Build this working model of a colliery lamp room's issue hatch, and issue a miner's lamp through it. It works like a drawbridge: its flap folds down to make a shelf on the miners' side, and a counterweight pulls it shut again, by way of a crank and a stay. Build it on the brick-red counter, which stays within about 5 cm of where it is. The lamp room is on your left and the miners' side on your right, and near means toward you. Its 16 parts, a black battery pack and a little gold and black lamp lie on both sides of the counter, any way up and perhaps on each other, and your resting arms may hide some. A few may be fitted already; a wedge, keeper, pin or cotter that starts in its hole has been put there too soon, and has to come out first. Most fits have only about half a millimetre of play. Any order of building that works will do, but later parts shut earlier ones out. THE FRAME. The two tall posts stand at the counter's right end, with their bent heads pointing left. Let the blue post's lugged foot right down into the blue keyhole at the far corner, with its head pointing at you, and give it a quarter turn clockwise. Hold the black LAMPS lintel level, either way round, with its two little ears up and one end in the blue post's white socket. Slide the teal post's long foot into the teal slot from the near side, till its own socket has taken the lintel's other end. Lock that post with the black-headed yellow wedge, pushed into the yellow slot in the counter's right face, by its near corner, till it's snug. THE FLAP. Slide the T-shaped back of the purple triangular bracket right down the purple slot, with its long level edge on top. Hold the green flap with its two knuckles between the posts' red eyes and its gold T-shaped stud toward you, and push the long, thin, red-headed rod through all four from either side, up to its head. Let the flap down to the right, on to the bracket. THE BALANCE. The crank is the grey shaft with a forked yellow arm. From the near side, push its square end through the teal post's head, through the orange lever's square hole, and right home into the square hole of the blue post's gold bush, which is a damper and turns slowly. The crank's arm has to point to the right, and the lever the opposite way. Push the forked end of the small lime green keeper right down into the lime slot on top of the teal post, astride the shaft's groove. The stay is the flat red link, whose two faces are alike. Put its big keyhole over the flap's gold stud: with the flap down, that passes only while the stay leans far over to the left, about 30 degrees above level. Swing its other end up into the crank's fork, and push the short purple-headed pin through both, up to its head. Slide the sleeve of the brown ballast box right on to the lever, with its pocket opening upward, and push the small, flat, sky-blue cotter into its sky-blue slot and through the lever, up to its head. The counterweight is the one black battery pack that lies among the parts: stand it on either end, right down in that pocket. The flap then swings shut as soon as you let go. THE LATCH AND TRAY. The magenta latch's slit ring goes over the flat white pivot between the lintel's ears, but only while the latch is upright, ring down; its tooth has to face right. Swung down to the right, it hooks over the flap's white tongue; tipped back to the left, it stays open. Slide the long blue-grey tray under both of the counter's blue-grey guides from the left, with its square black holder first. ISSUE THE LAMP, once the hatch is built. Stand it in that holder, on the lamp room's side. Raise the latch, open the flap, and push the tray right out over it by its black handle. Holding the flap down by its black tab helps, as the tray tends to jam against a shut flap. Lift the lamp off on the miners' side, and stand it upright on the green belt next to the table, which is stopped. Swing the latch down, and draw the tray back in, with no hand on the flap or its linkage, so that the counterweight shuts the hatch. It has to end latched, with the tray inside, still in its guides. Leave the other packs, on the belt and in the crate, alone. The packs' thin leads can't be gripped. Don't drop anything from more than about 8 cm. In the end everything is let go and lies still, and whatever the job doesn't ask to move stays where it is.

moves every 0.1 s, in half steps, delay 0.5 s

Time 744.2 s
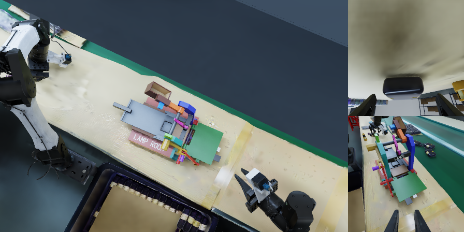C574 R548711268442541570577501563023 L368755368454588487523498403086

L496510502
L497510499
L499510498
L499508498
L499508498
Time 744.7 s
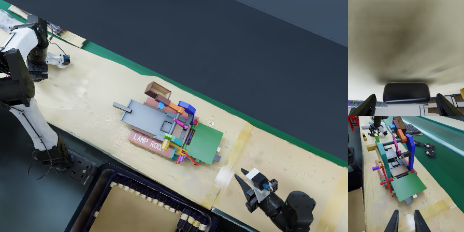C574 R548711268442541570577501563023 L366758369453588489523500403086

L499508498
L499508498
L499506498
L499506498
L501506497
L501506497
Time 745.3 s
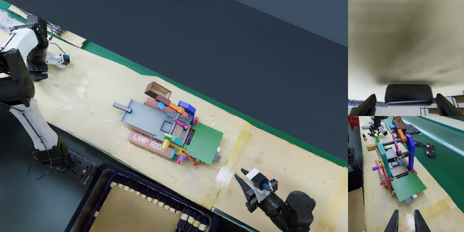C574 R548711268442541570577501563023 L366758369453588490523501403086

L501504497
hold
hold
hold
hold
hold
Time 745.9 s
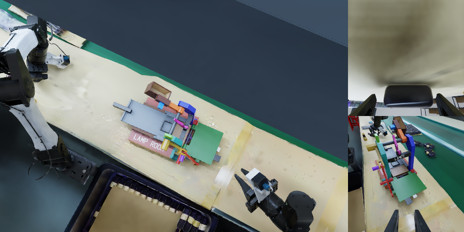C574 R548711268442541570577501563023 L365758369453588490523501403086

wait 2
L500500500500500500460
L500500500500500500460
L500500500500500500460
L500500500500500500460
L500500500500500500460
L500500500500500500460
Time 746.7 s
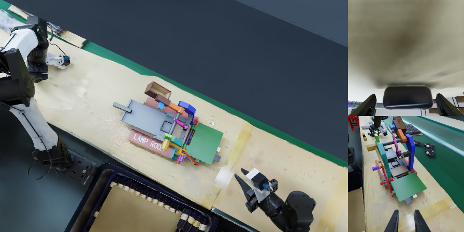C574 R548711268442541570577501563023 L365759369453588489523500403068

hold
hold
hold
hold
L501474502
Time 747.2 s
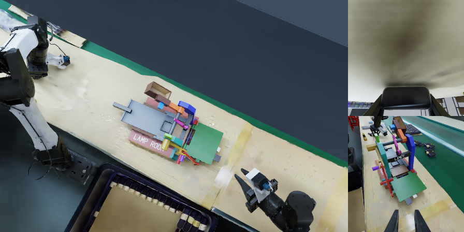C574 R548711268442541570577501563023 L365759369453588489523500403060

L501448502
L521438512
L540430527505500502490
L568424543512498507490
L592424551516496510490
L608410557525492515490
L614402556531486518490
L619392544538482519490
L622386536543480519490
L621384521548478517490
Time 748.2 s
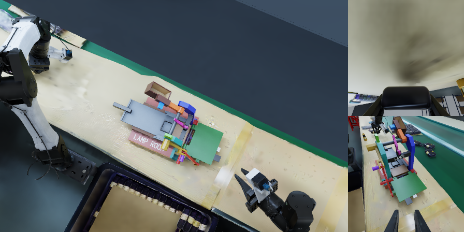C574 R548711268442541570577501563023 L374749375452588493520503402060

L622384512554478514490
L621386497558478510490
L624386490562480503490
L627390491568480494490
L632392496575480486490
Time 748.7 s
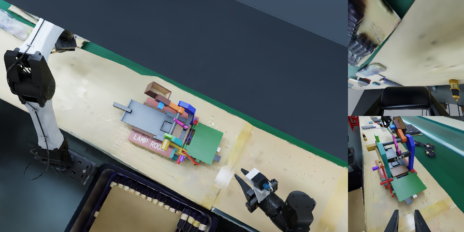C574 R548711268442541570577501563023 L402730388446583513521528406060

L632396489577480476490
L636400483577482467490
L635402467574484460490
L635402457573484453490
L632408442568486447490
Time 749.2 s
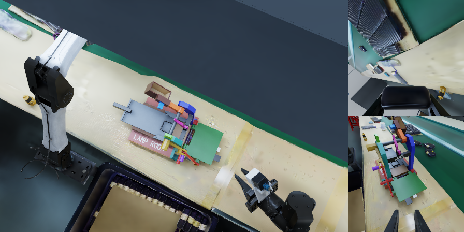C574 R548711268442541570577501563023 L432711387446575539526559424060

L629412432563488442490
L622418418557490439490
L618416409554490433490
L610422397548492430490
L604424389543494428490
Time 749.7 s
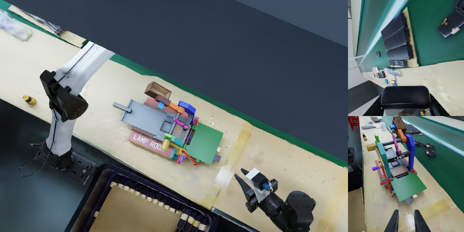C574 R548711268442541570577501563023 L462696379462565566544575451060

L592436377535496430490
L584436370529498428490
L563446374522500436490
L544456381517500443490
L513470404512500461490
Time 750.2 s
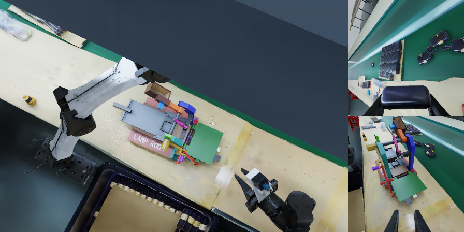C574 R548711268442541570577501563023 L489689358484556581566567466060

L492474424511500472490
L473466462509498482490
L464460491509498487490
L467452514511496486490
L475452521510496484490
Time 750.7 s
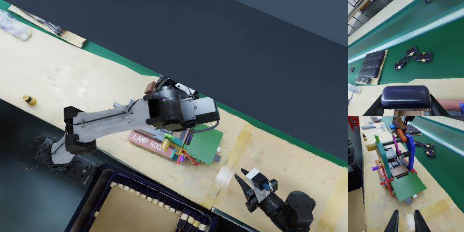C574 R548711268442541570577501563023 L506690331504553585578551464060

L480454523509496482490
L483460520509498482490
L481466516510498484490
L481468511509498482490
L486464511509498482490
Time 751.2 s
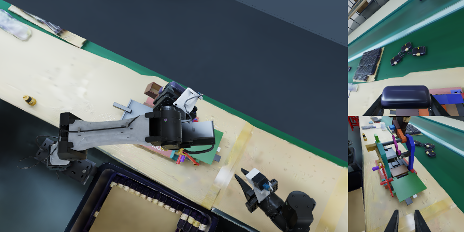C574 R548711268442541570577501563023 L503693325505553585577552463060

L489460510510498484490
L491456509508498485490
L491454509509498487490
L490454507509498487490
L490454507509498487490
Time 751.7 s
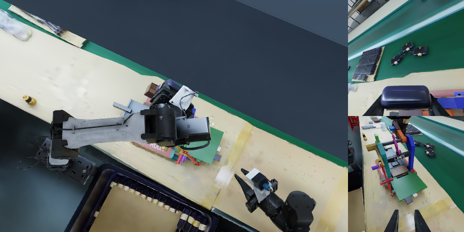C574 R548711268442541570577501563023 L501695327505553585578551464060

L490458507507498488490
L492468506506498490490
L495482504505500496490
L501494502
hold
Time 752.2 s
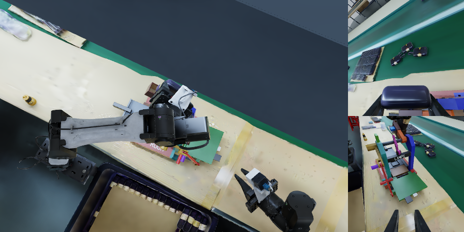C574 R548711268442541570577501563023 L501694327507552585579549464060

L502504499
L502506499
L502504499
L502506499
L502506499
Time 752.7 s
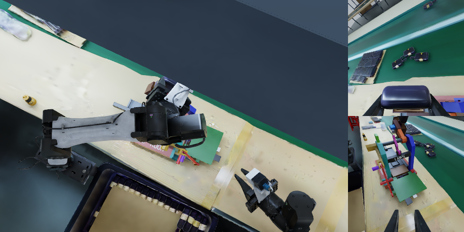C574 R548711268442541570577501563023 L499689328508549587582547466060

L502506499
L500504500
L500504500
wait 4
L499506498502500499490
L498510496504502498490
L497512495505502497490
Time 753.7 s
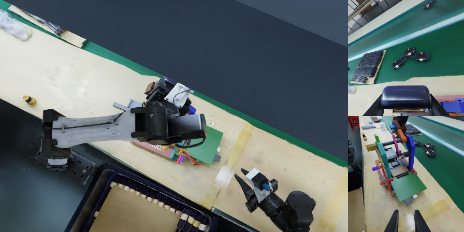C574 R548711268442541570577501563023 L500689328508549587581547466060

L496500493508502494490
L499484494509502491490
L500480496507502492490
L500480496505502493490
L498482496505500493490
L498482496505500496490
L498482496505500496490
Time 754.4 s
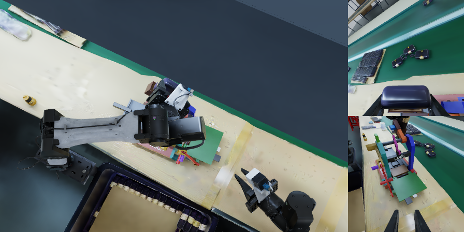C574 R548711268442541570577501563023 L499695328508548587580549466060

L498484496
L497488499
L497492499
hold
L500504500
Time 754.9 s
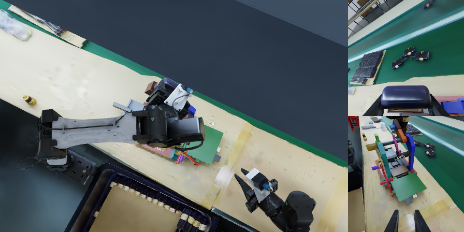C574 R548711268442541570577501563023 L499694328509546588580549466060

L500510500
L500510500
L500508500
L498506501
L498506501
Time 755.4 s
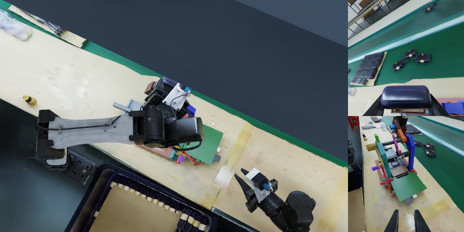C574 R548711268442541570577501563023 L498691328510545589582548467060

L496508502
L498506501
L496506502
L496506502
L496506502
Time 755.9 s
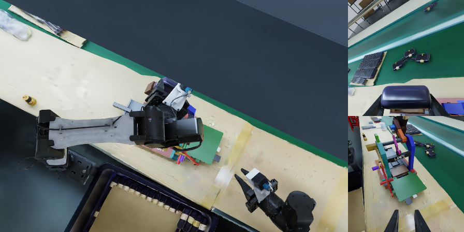C574 R548711268442541570577501563023 L498693328509545589582548467060

L497506504
L497508504
L497508504
L497510504
L497510504
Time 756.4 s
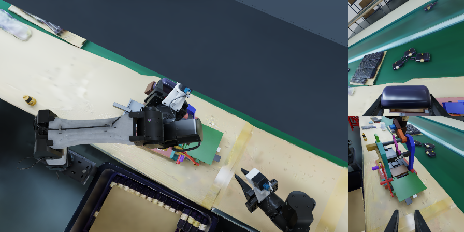C574 R548711268442541570577501563023 L498693328509545589582548467060

L497508504
L497506504
L499504503
L499504503
L499504503
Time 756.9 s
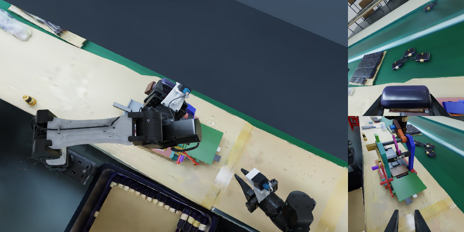C574 R548711268442541570577501563023 L498694328510545589582547467060

L498504501
L498504501
L498504501
L498504501
L498504501
hold
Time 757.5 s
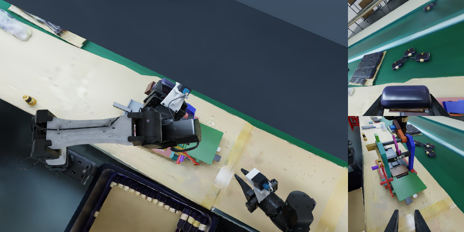C574 R548711268442541570577501563023 L498694328510545589582547467060

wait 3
L496508502
L493516504
L495514503
L495514504
L499514503
L497512504
L499510503
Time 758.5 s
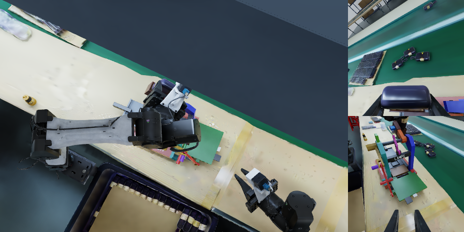C574 R548711268442541570577501563023 L497696328510545589581548467060

L497508504
L496510502
L495510503
L495510504
L495508504
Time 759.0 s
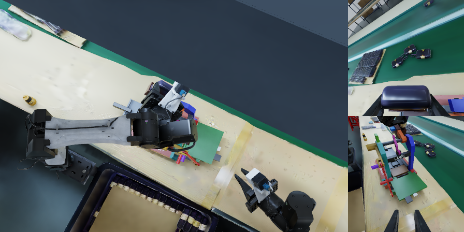C574 R548711268442541570577501563023 L495700329509546588581549466060

L497504504
L497502504
L497502504
L497502504
L497502504
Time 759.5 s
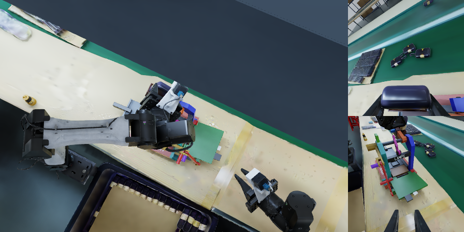C574 R548711268442541570577501563023 L494702329510546588581547466060

L497502504
L497502504
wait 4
L500502500501500502522
L502502499500500500522
L502500499500500500520
L506498495
L506494481
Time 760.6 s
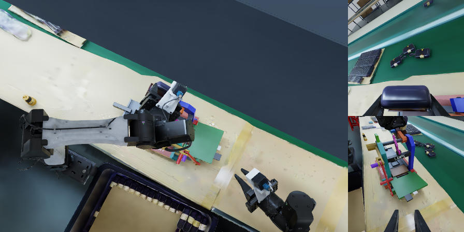C574 R548711268442541570577501563023 L494702329511545588582547466060

L506488471
L505480455
L508470443499502494500
L508464429501502493500
L503468423
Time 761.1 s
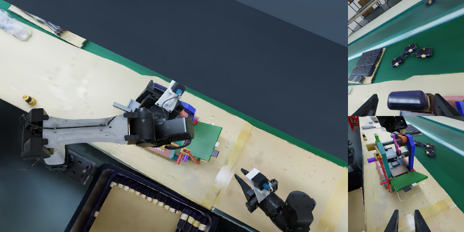C574 R548711268442541570577501563023 L493703330509546589581548467081

L493476441
L483480460500500500500
L480486481497506499500
L483488488497512495500
L484486490495520489500
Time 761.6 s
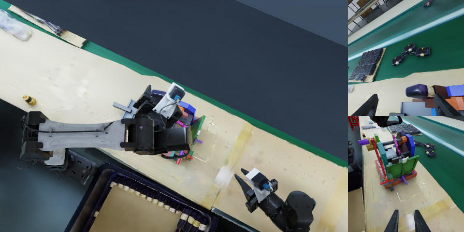C574 R548711268442541570577501563023 L492696321511546588581547465081

L492486488491524486500
L495488489488532484500
L497492488485540483500
L483496488481554480500
L476490487479566475500
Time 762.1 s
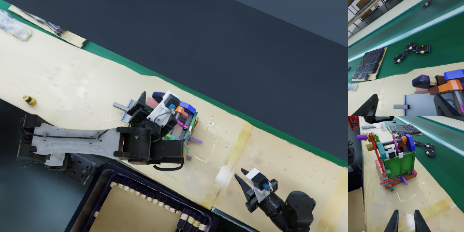C574 R548711268442541570577501563023 L487694318514546588579548463081

L466488485477578471500
L464484482478588468500
L473488476481594469500
L483494466484598472500
L499500456486600476500
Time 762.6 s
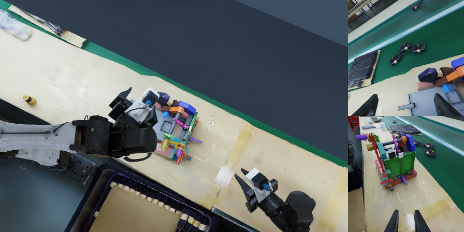C574 R548711268442541570577501563023 L475694320533551579573539444081

L506502448489602477500
L507506446488602475500
L498506441488602470500
L500508440487600469500
L502510441486598467500
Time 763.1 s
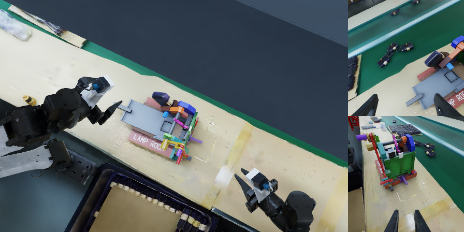C574 R548711268442541570577501563023 L454695326563553557557520420081

L508506443489588463500
L506494448496574460500
L508496456505552464500
L508498467509534469500
L513486476511520472500
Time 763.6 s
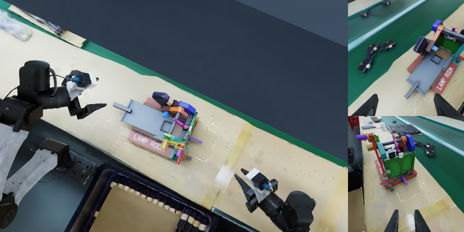C574 R548711268442541570577501563023 L446705326580555522523504403081

L514484484503512479500
L516478492499508480500
L518476496498506481500
L518476496495504480500
L518476496493504481500
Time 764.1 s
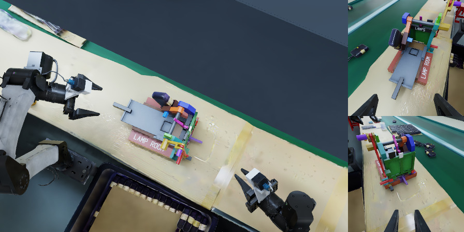C574 R548711268442541570577501563023 L444712320587548495494500400081

L516478497492502484500
L513482498494502487500
L508486498498502492500
L506490499
L503494501
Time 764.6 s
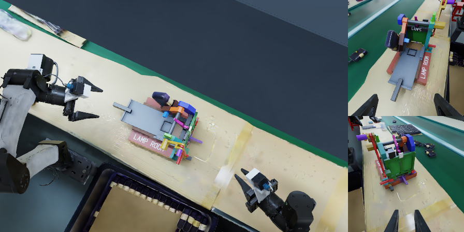C574 R548711268442541570577501563023 L445711320589546494492503400081

L501496502
hold
hold
hold
hold
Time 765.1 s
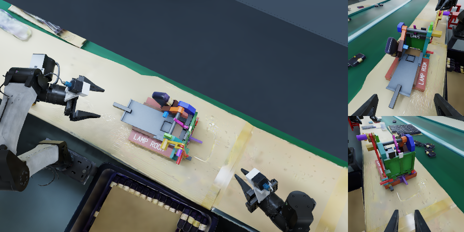C574 R548711268442541570577501563023 L446709319591540492491500400081

hold
hold
L527496509501498506500
L557490517503498512500
L593490535507494519460
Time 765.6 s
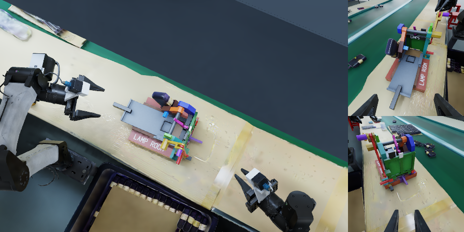C574 R548711268442541570577501563023 L446709320591540492491501400081

L609494558509486522460
L615506580508478525460
L614514593510472524460
L598520588512470521467
L583520580514472515490
L563514569516476510500
L552510561516480506500
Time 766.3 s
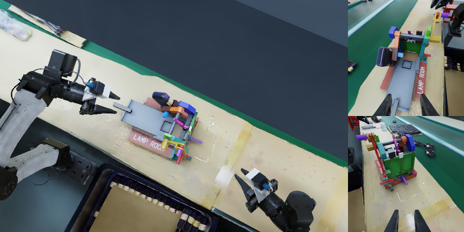C574 R548711268442541570577501563023 L463708319585550484482500402033

L540506550515484504500
L533506540513486500500
L527504533513488498500
L526504530512490497500
L524506526510492497500
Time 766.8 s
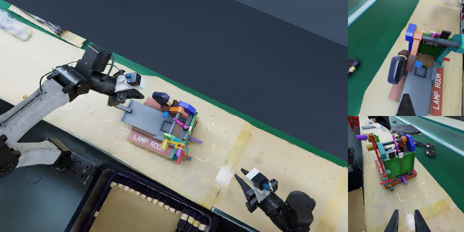C574 R548711268442541570577501563023 L479714327579561491490499401000

L520510523510492497500
L516508523510492497500
L512504521509492496500
L508506521508494498500
L506508517506494499500
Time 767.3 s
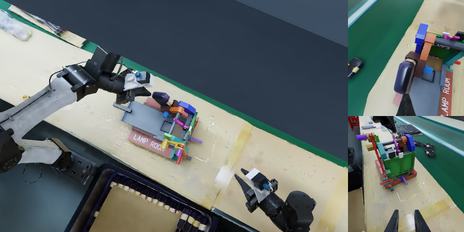C574 R548711268442541570577501563023 L483716329578562495492501400000

L505508515506494499500
L503508516506494499500
L504506513506496499500
L503504510
L502502508
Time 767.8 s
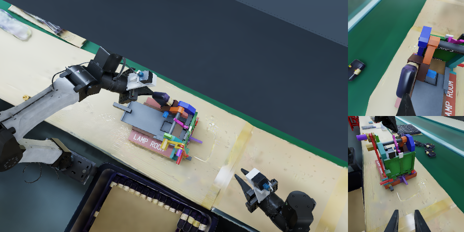C574 R548711268442541570577501563023 L484716330579562496493502400000

hold
hold
hold
hold
L501506497496500502500
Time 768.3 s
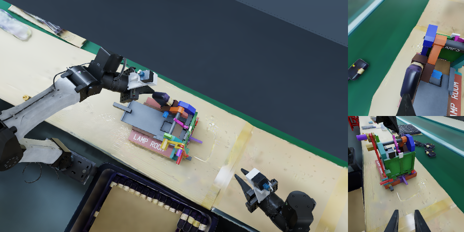C574 R548711268442541570577501563023 L485717332579562500495505400000

L501512497
L503514496495500503500
L502516495495502503500
L505514496495502503500
L504510494495502503500
L505512493495502503500
L505512493495504503500
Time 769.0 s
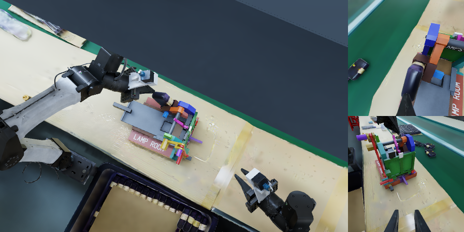C574 R548711268442541570577501563023 L485719332578562499496504400000

L506514490495504504500
L505518488494504505500
L505522487492504506500
L505524487490504507500
L506528484489504510500
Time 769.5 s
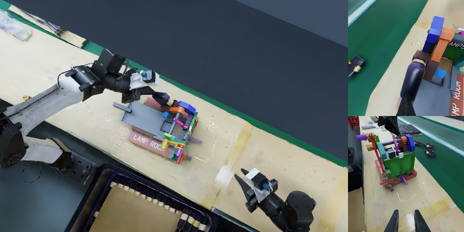C574 R548711268442541570577501563023 L485721332577563498496502400000

L505532482487504511500
L503534479487506511500
L500534478488504512500
L499538476486504513500
L498540477486504513500
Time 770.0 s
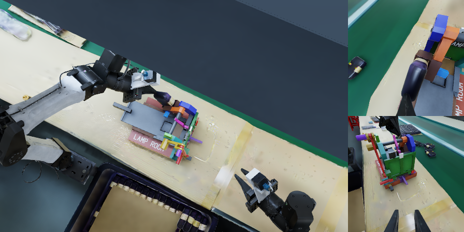C574 R548711268442541570577501563023 L486722333578563498496503400000

L497538475486504513500
L498534472486506513500
L494514483493504508500
L495508485492502506500
L495508485492502506500
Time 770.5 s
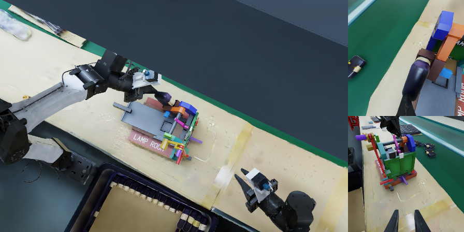C574 R548711268442541570577501563023 L487724334577564498496502400000

L495508485494502505500
L496506487494502505500
L498506487495502503500
L499504489
L500502491
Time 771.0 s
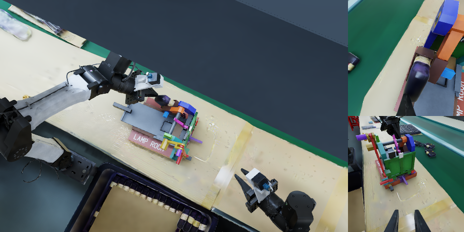C574 R548711268442541570577501563023 L487727332574567495495498400000

L501502493
L492488502
L483472511500498500500
L470450512500498500540
L461430517505498496540
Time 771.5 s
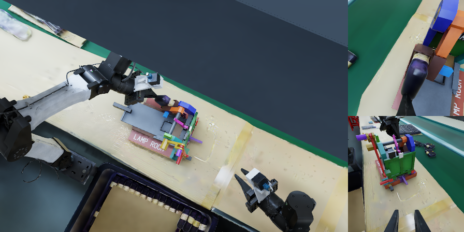C574 R548711268442541570577501563023 L486728332573568494495497400000

L434412524514482487540
L408406521520468481518
L370414517525452479511
L347434515523442480500
L332458520521436483500
